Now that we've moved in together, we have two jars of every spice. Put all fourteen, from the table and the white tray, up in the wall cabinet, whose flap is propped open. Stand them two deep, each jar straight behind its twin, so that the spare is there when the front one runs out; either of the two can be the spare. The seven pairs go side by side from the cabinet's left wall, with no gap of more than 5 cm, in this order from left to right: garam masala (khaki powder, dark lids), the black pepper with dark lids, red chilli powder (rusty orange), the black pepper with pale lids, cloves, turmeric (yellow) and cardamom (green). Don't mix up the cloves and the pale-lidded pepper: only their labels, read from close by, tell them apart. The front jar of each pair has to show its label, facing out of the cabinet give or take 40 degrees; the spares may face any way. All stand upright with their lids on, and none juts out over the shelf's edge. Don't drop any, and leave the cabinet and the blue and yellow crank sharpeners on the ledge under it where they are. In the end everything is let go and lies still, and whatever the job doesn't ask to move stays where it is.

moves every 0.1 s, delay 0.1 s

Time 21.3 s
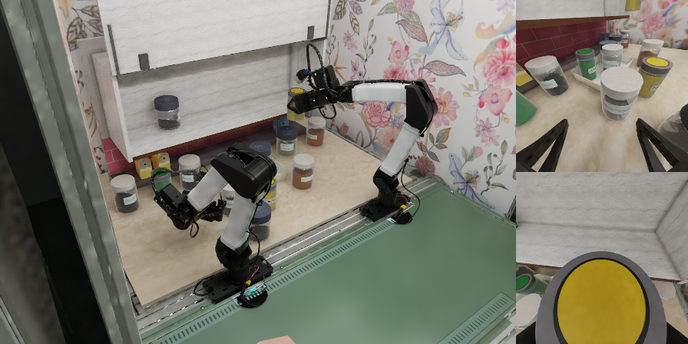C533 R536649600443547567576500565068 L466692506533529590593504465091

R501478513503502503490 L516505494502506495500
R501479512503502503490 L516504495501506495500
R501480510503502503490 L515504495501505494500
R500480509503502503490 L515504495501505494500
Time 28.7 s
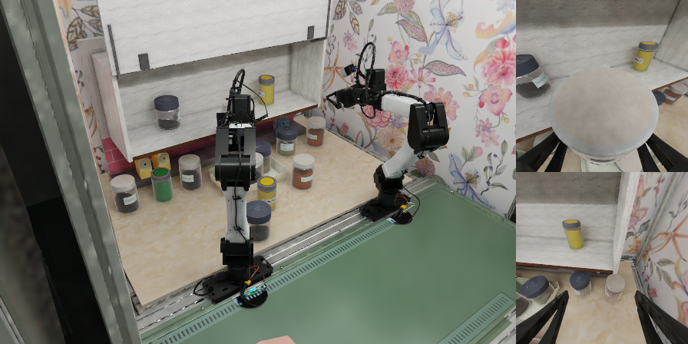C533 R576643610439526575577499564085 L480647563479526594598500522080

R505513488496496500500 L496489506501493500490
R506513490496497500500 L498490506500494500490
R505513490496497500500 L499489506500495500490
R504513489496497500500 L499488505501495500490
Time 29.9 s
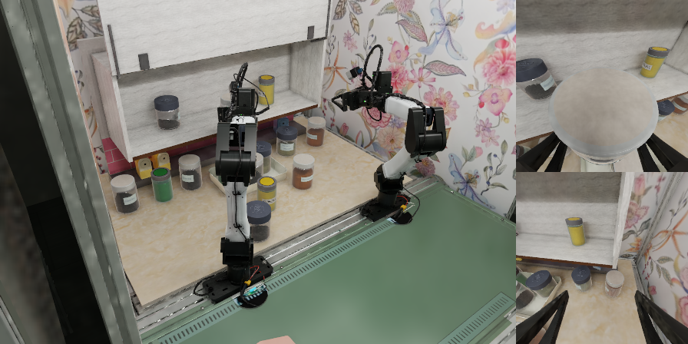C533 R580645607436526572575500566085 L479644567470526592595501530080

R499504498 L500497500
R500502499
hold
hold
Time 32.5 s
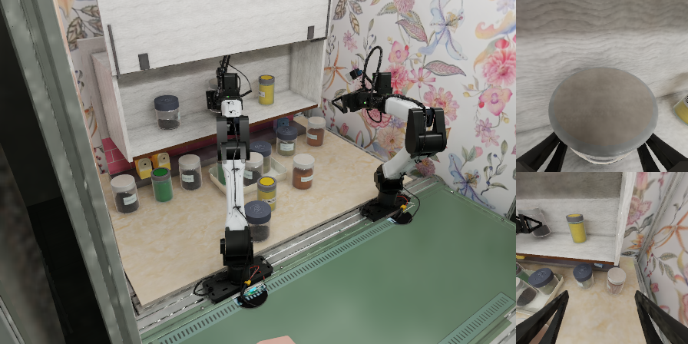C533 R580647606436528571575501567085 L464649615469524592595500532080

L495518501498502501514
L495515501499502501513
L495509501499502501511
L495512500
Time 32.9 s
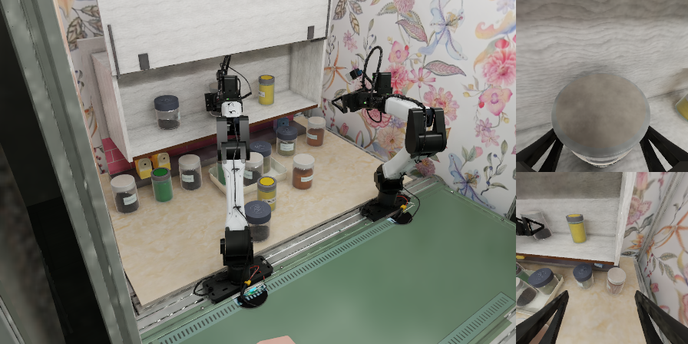C533 R580647606436528571575501567085 L464650615469524592595500532091

L495515500497501501500
L494515499497501501500
L504508490
L515498481499501500500
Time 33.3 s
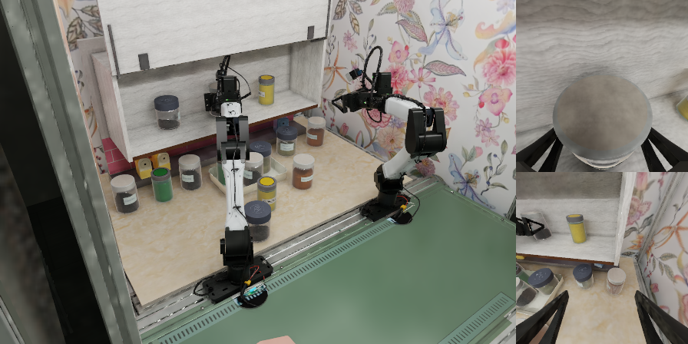C533 R580647606436528571575501567085 L463652615469524592595501531091

L520486469
L520464460506500499500
L518454456509500499500
L513456455510498499500
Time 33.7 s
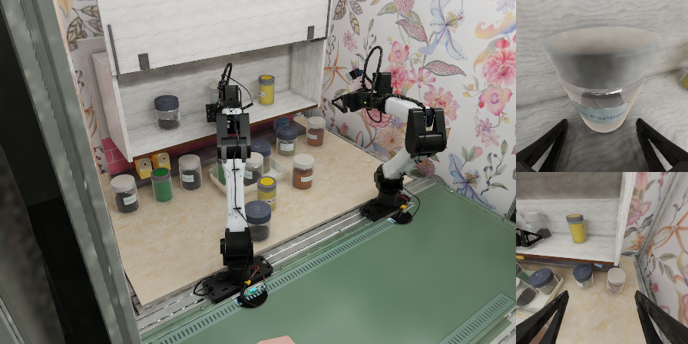C533 R580647606436528571575501567085 L466659606471532590595503530091

L502470455508496499500
L494484456505495499500
L490492457504494498500
L492490469504495498500
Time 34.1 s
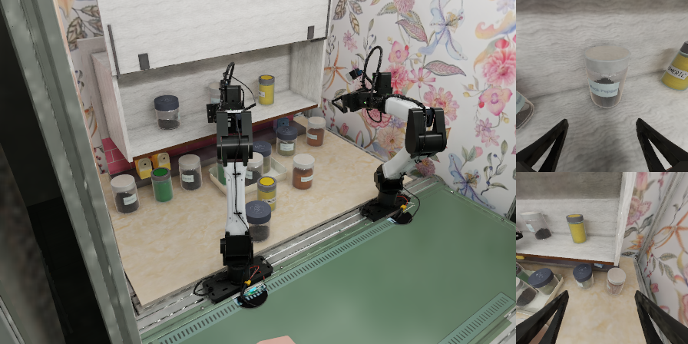C533 R580647606436528571575501567085 L468654592470528591595502531091

L490490468504494498495
L488491465504494499495
L487497458503494499500
L486497457503494499500
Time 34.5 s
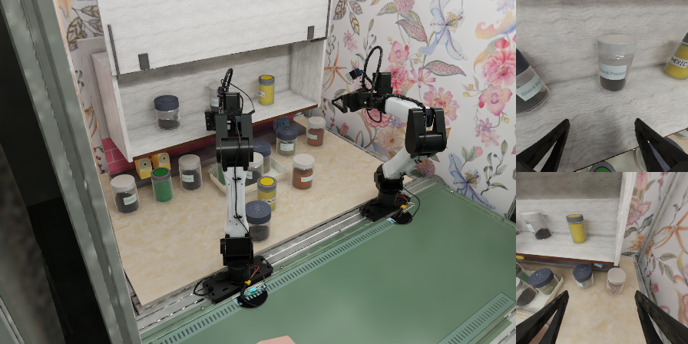C533 R580647606436528571575501567085 L466656581468529590594502533087

L485498458504494499500
L485499460504494499500
L484503461503494499500
L483505462503494499500
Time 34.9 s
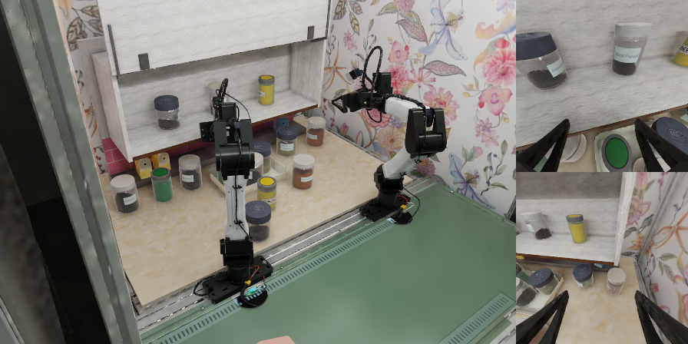C533 R580647606436528571575501567085 L462660567464530588593502537087

L482506463502495499500
L481508464502495499500
L482508465503496499500
L483510466503496499500
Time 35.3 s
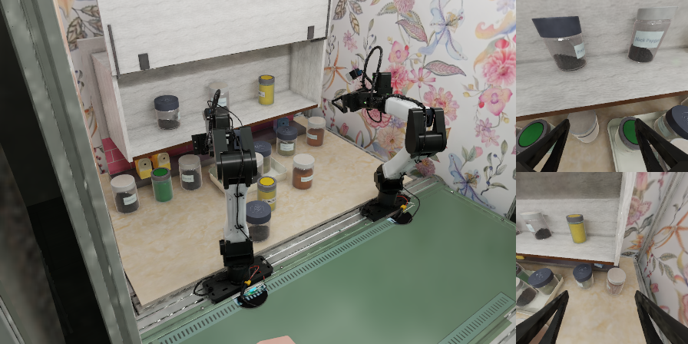C533 R580647606436528571575501567085 L456665554459532585590502543087

L484512468502497499500
L483512469503497499500
L483512470503498500500
L483514470502498500500
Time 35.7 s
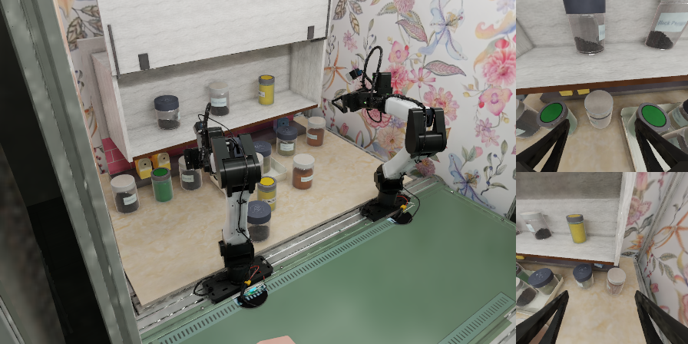C533 R580647606436528571575501567085 L449673543454533583588501548087

L483513472502499501500
L484513473502499501500
L483514473502499501500
L484515474502499501500
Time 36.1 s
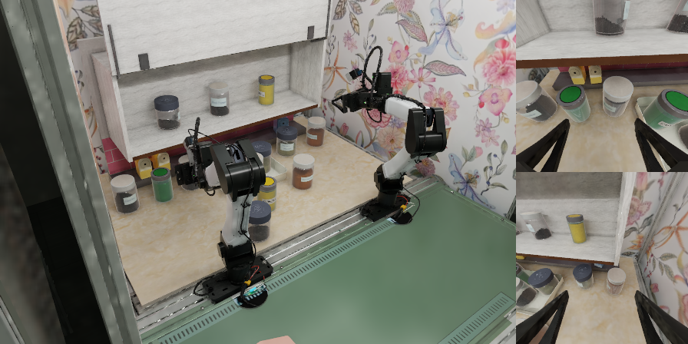C533 R580647606436528571575501567085 L442681532451535580585501552087

L485513476503500501500
L491506485503501502500
L493504489503501502500
L494503492503502502500
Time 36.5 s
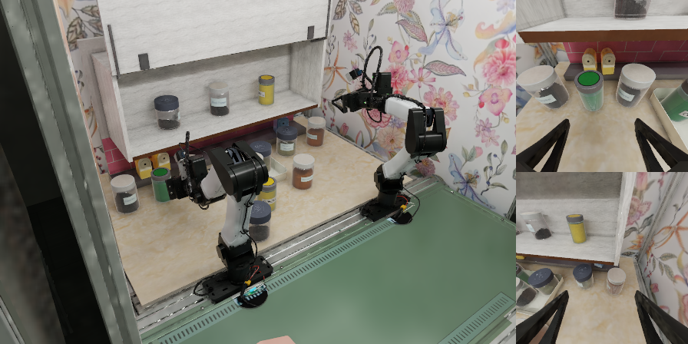C533 R580647606436528571575501567085 L437687523448535578583501555087

L493508490501501501500
L494510491
L497509494
L498507495500501500500
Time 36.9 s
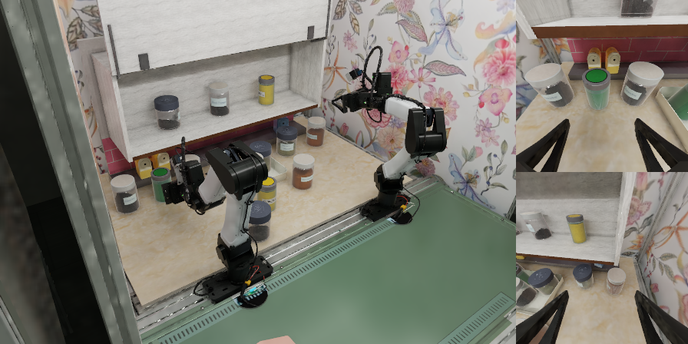C533 R580647606436528571575501567085 L434689520447534578583501556087

L498506495
L499506495
L498507495
L498508495
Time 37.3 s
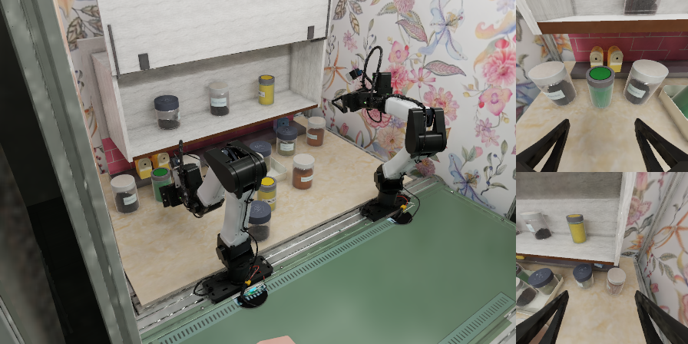C533 R580647606436528571575501567085 L432690518447533578583501556087

L500506497
L502504499
L503502500
L502503500
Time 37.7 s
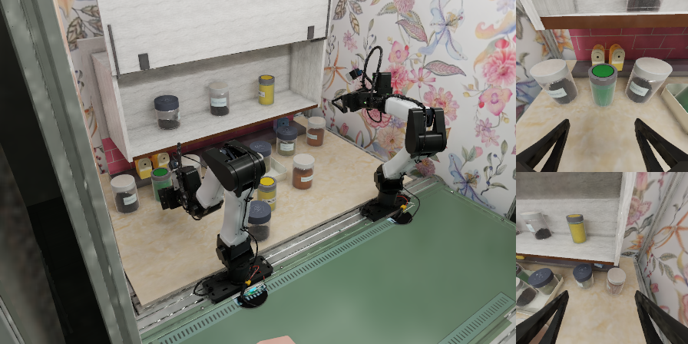C533 R580647606436528571575501567085 L432691517447533578583501556087

L502503500
L502504500
L502504499
L501503499
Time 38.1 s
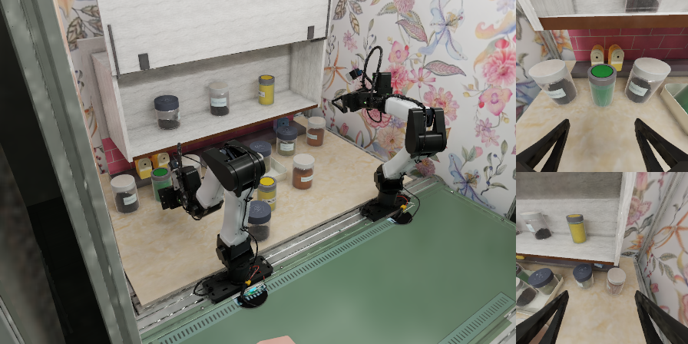C533 R580647606436528571575501567085 L432691517448533579583501555087

hold
hold
hold
L491504512500501500500
L483507523500504500500
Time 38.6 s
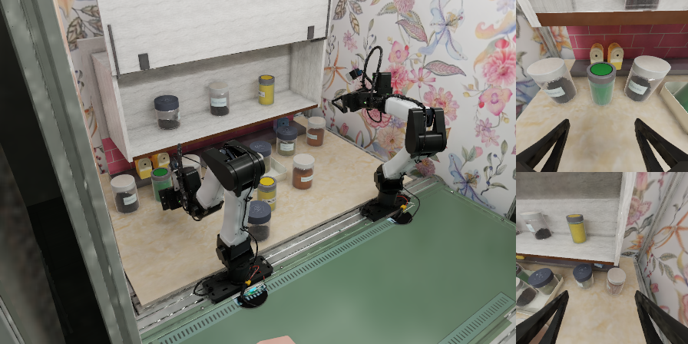C533 R580647606436528571575501567085 L432692517448534579584500555087

L476507532501505501500
L473498536504506503500
L474493537505507504500
L478495539505507504500
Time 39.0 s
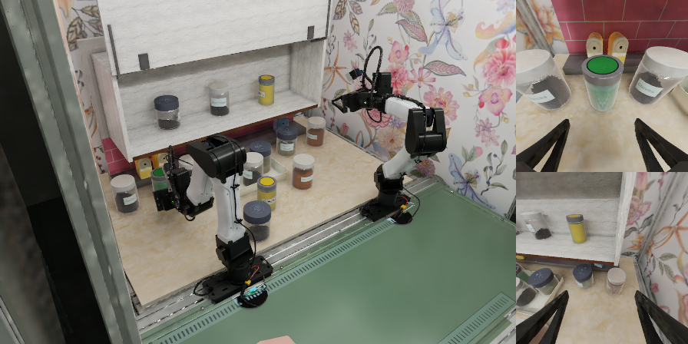C533 R580647606436528571575501567085 L425699524452538579586499552087

L482499540504507504500
L484502539503505503500
L484503537503502502500
L488500531503501501500
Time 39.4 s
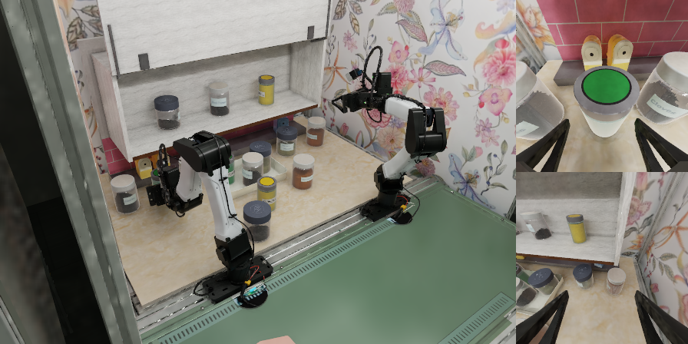C533 R580647606436528571575501567085 L418702535455536582588500548087

L492499526
L496497516
L497496510
L499496507
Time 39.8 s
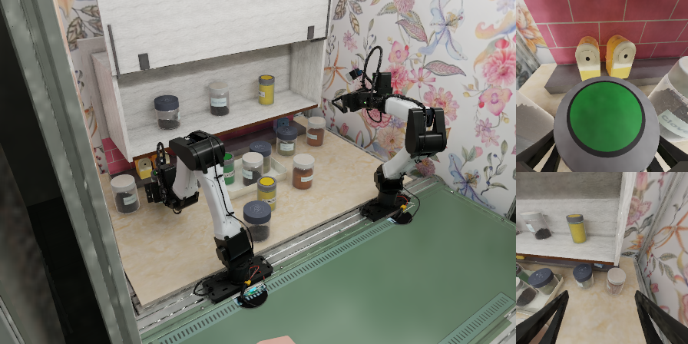C533 R580647606436528571575501567085 L415703540457535583589500546087

L499495507
L499495507501499500460
L499496507501499500461
L499497506501499500480
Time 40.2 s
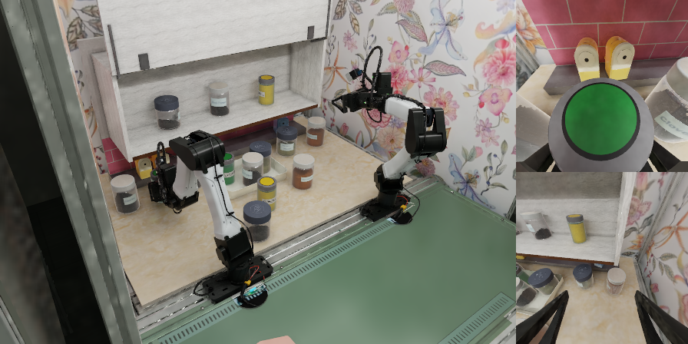C533 R580647606436528571575501567085 L416703541457534583589500546067

L498497504501499500481
L499497503501500500481
L501494492
L504492482
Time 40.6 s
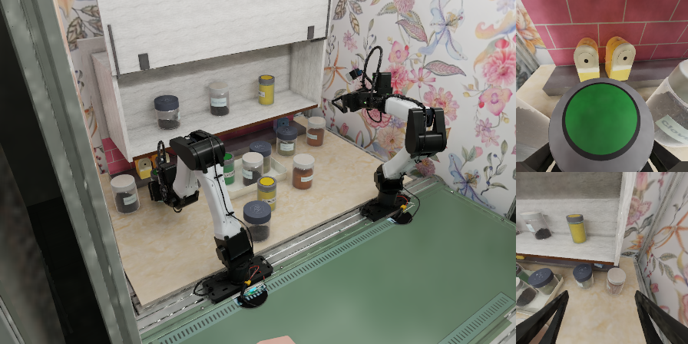C533 R580647606436528571575501567085 L415703542456534583588500547068

L510488471
L517484462501501502490
L521480460501504502490
L524477462501509503490
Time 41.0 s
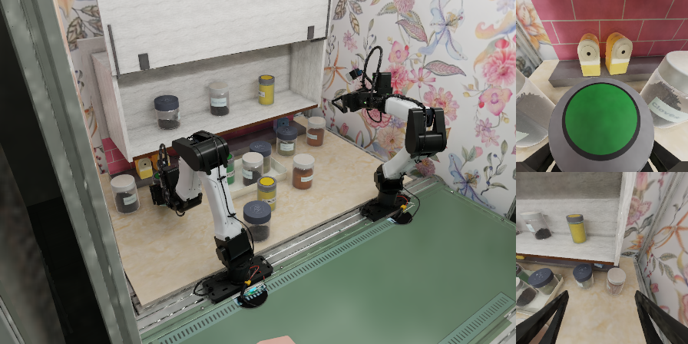C533 R580647606436528571575501567085 L419702534456537582588499547068

L526474466502512503490
L531471470503518504490
L536471473503523504490
L533478480502522504490
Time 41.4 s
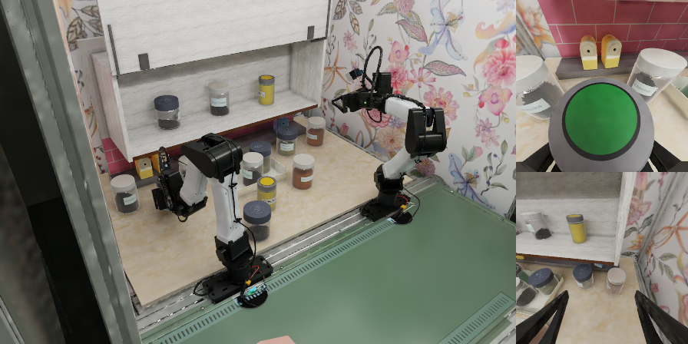C533 R580647606436528571575501567085 L426697523463537585591498540068

L534481484502523503490
L534486486501524502490
L533488486501523502490
L527489489501518502490
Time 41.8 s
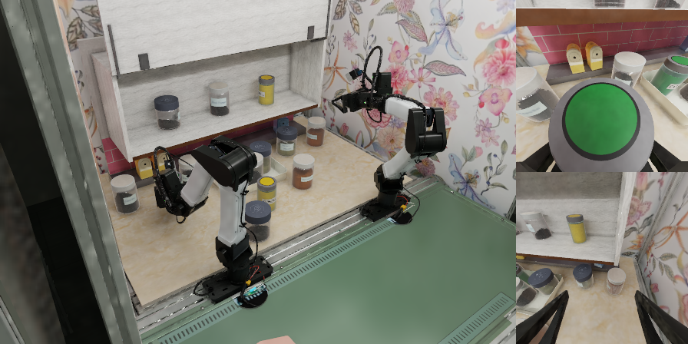C533 R580647606436528571575501567085 L432692518478536591597498524068

L525489491502517503490
L522488492502515503490
L518486492503514503490
L516484494504513504490
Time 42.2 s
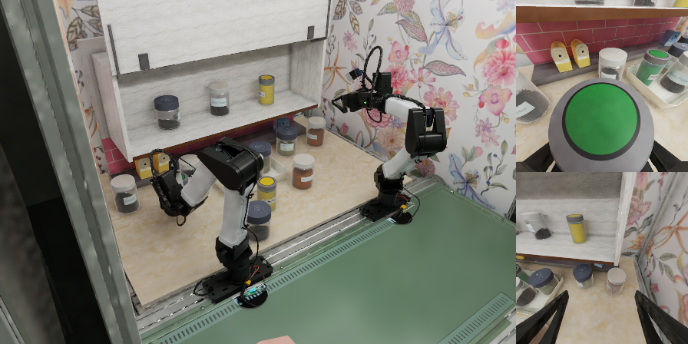C533 R580647606436528571575501567085 L438691515490538592599497512068

L514482495505513504490
L514481496505512504490
L513480495505512504490
L512481496505511504490
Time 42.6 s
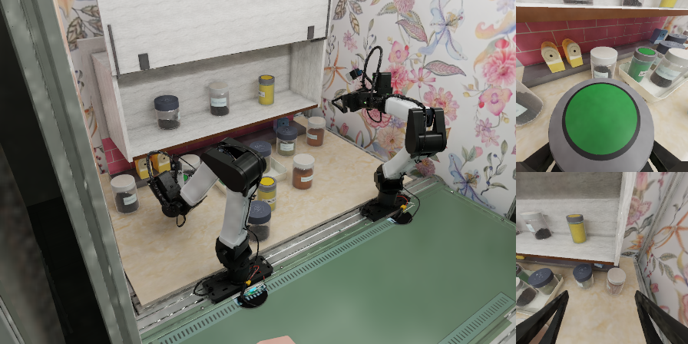C533 R580647606436528571575501567085 L441691514497538593600496505068

L509483497505509504490
L508486498505507504490
L507486499505506504490
L506485499505505504490
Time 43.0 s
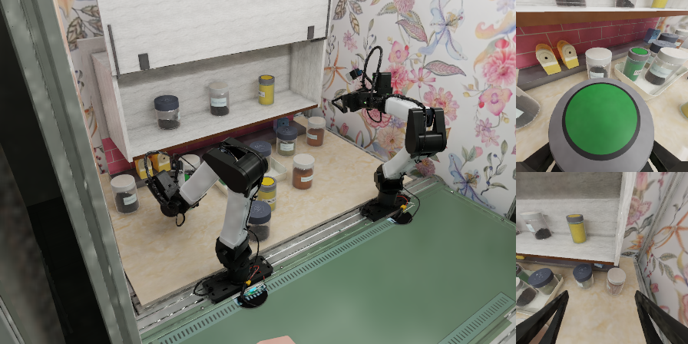C533 R580647606436528571575501567085 L442690513501538593600496501068

L505485499505505504490
L504487500505504503490
L503492500503503502490
L502496501
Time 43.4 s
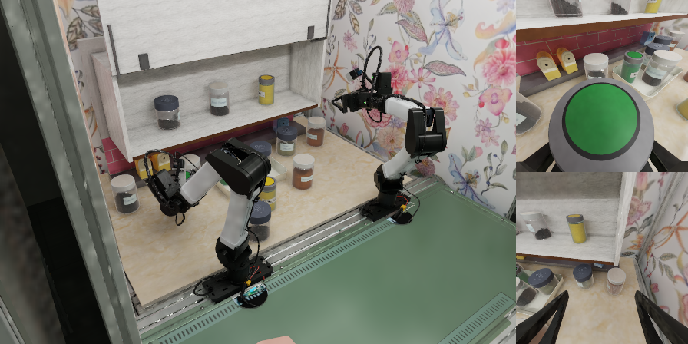C533 R580647606436528571575501567085 L443687513503535594600499498068

L500498501
hold
hold
hold
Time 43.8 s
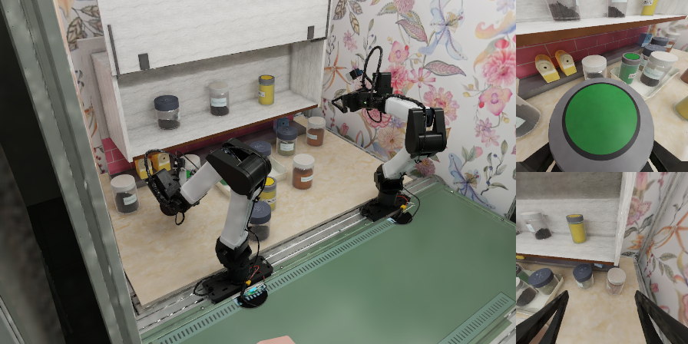C533 R580647606436528571575501567085 L444686513504534594600500496068

hold
L500511499
L500523499499500499490
L501532498
L504541496498500497490
L505538496
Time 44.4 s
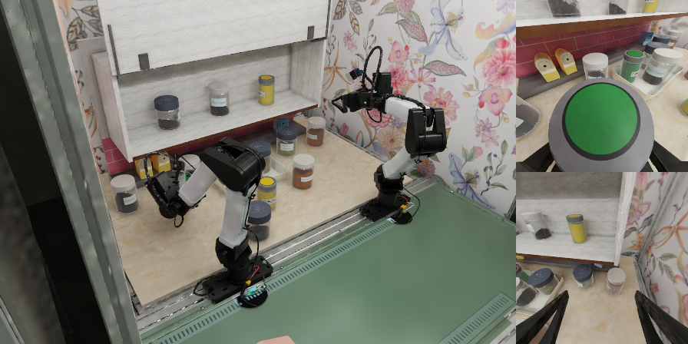C533 R580647606436528571575501567085 L443690513504534594600500496068

L504532497
L503524498
L503520497
L504517497
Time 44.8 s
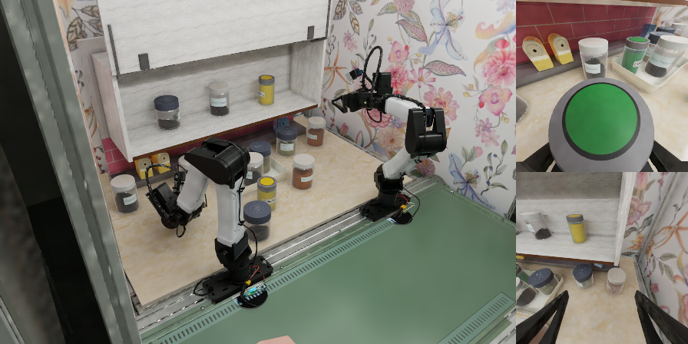C533 R580647606436528571575501567085 L443699513504534594600499496068

L505518496
L506518496
L507517495
L507513495499500498518
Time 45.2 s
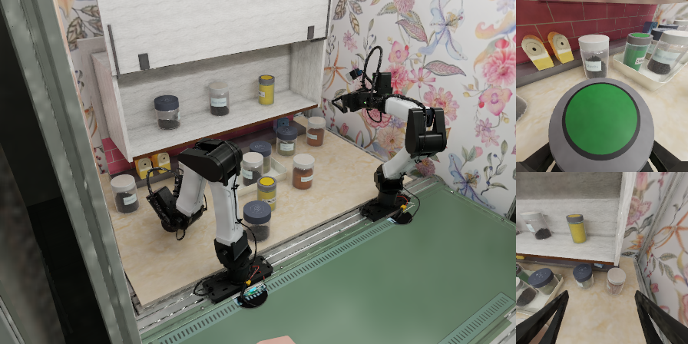C533 R580647606436528571575501567085 L442702514503533594600501496068

L507511495499500498518
L507511495499500497514
L508515494497499495500
L508518493495498494500
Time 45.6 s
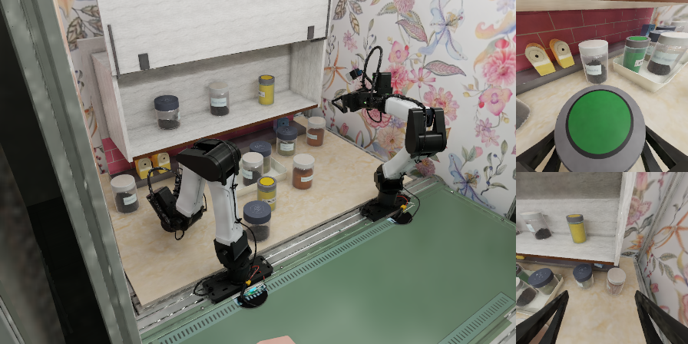C533 R580647606436528571575501567085 L442700514504530595600505495084

L508517493495498494500
L502499489496498496500
L497482485498498499500
L495472475
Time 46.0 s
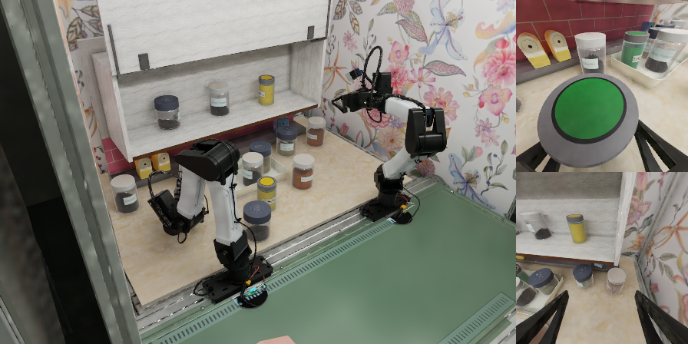C533 R580647606436528571575501567085 L444703512504533594600500496084

L498468469
L502481476499503498500
R492501495500498500500 L508484476498504496500
R484503490500496500500 L509482474498503495500
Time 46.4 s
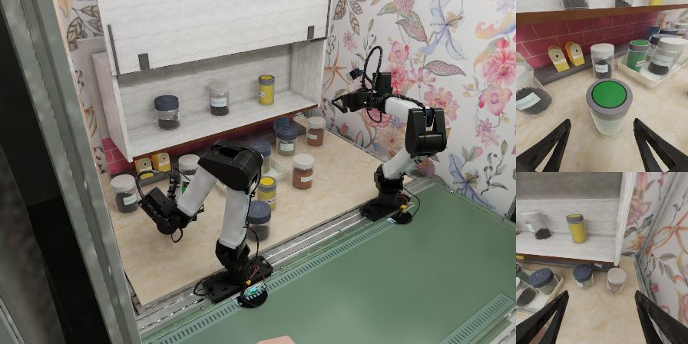C533 R580647606436528571575501567085 L440694503498533595600504500084

R473506483500493500500 L507474475500501497500
R466507478499492499500 L506471478
R465506478499492499500 L509474484501502497500
R466506479499493499500 L508478488501500496500
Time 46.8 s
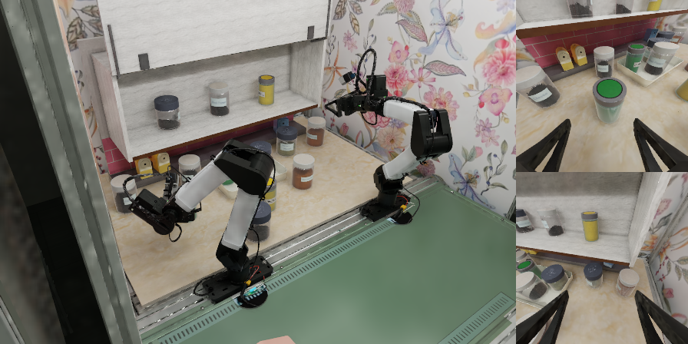C533 R571648600429528564567501574085 L439687495497534594600503502084

R468509479498494499500 L507478492502499496500
R468510480498494499500 L506478494502499497500
R468508480499494499500 L502477496502498498500
R468507481500494499500 L499477498502498499500
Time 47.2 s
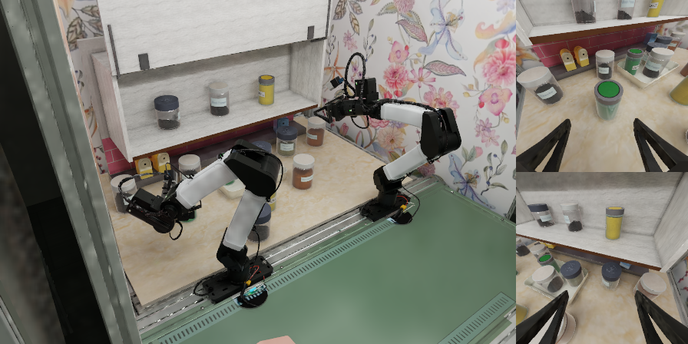C533 R559651591422531554557501582085 L439683492495533594600501505084

R467508481499494499500 L499478499502497499500
R467509482499494499500 L498478500502497498500
R466509482499494499500 L498477500502496498500
R466508482499494499500 L497477501502496499500
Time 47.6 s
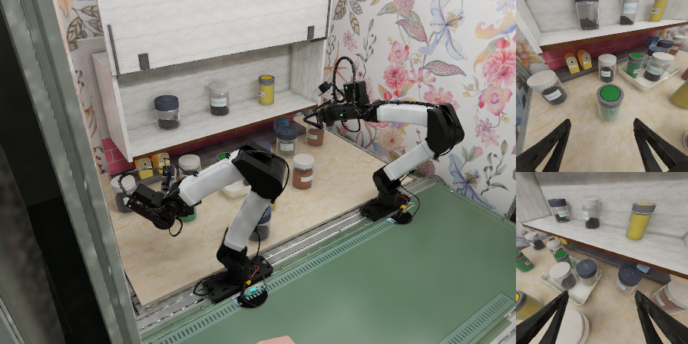C533 R547654582417533544547501588085 L439678491492532594600502508084

R466508482500493499500 L496477501502495499500
R465507482500492499500 L495478502501495499500
R465504482501492500500 L493478503501495499500
R463502481501491500500 L492477504501494500500
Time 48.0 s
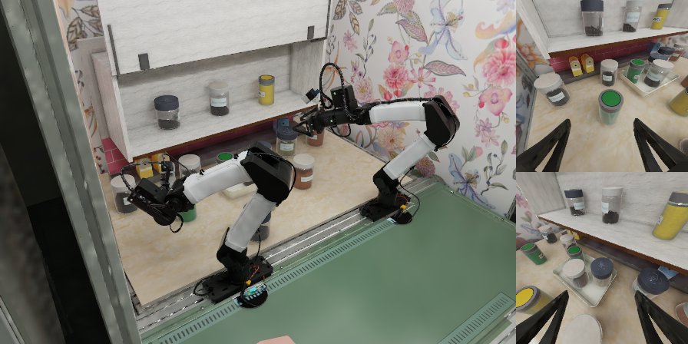C533 R536659574413537533536502593085 L438674491489530595599500512084

R462498481501491501500 L492477504501494501500
R461494482502491502500 L493478505500494501500
R460492481502491503500 L492478506500494501500
R460493480502490503500 L491477506500493502500
